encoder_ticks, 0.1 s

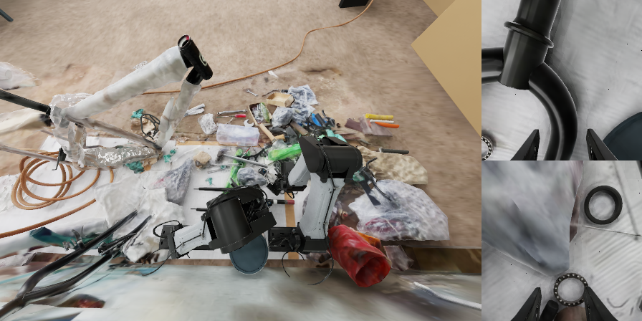R joints 0 137 31 27 -16 -52, 249 -161 18, 18 27 -94, 80 -60 -2, 44. L joints -67 133 34 22 5 2, 97 -53 28, 2 -25 -97, -93 -35 7, 49. Camera 94 1 799, 36 1 -93, 2 -100 -1
2049,3602,2398,2351,1869,1461,44,1287,3558,2432,2303,2103,2065,49

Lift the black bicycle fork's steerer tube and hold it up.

2044,3618,2409,2371,1865,1471,44,1286,3585,2451,2327,2104,2063,48
